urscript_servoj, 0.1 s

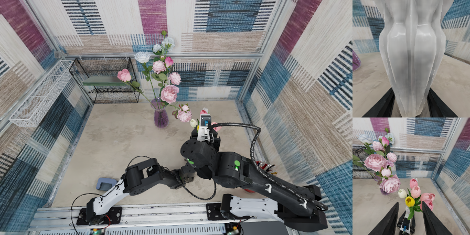R joints 67 59 75 -51 70 31, 234 -169 379, 97 -11 -22, -9 -99 7, 43. L joints -70 143 78 63 -49 -1, 312 -191 61, 93 -37 -5, -37 -93 0, 54. Camera -87 -60 857, 62 -2 -79, -3 -100 -1
servoj([1.1758, 1.0304, 1.3014, -0.8962, 1.2221, 0.5336]) # right
rq_move(135) # right
servoj([-1.2276, 2.4880, 1.3527, 1.0968, -0.8523, -0.0260]) # left
rq_move(105) # left

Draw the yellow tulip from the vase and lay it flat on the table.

servoj([1.1004, 1.0273, 1.1124, -0.6566, 1.2431, 0.4966]) # right
rq_move(137) # right
servoj([-1.2276, 2.4880, 1.3527, 1.0970, -0.8524, -0.0220]) # left
rq_move(136) # left
